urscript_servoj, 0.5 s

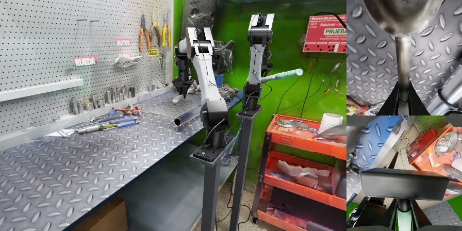R joints -83 75 61 -83 6 -37, 2 -407 129, -12 10 -99, -72 -69 2, 26. L joints -44 132 116 -74 1 34, 322 -84 61, -1 -1 -100, -98 -21 1, 17. Camera -231 826 352, 53 -77 -36, -83 -56 0
servoj([-1.4529, 1.3109, 1.0685, -1.4422, 0.1058, -0.6422]) # right
rq_move(183) # right
servoj([-0.7620, 2.3012, 2.0296, -1.2979, 0.0156, 0.5892]) # left
rq_move(209) # left

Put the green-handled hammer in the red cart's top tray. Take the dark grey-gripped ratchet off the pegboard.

servoj([-1.9660, 1.5290, 1.1628, -1.2002, 0.1839, -0.5807]) # right
rq_move(233) # right
servoj([-0.7482, 2.3173, 1.8978, -1.1593, -0.0011, 0.5795]) # left
rq_move(255) # left
